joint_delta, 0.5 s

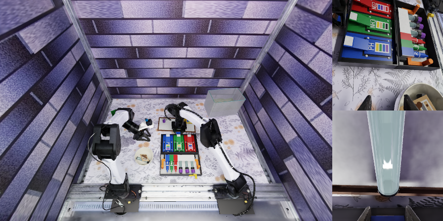R joints 36 147 134 -84 -5 36, 369 -24 24, -15 -1 -99, -1 -100 1, 40. L joints -1 106 75 -78 49 92, 275 177 125, -21 -74 -64, -96 2 29, 39. Camera -143 68 886, 65 0 -76, 0 -100 0

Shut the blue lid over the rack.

R500500500500497500484 L500500500500500500501
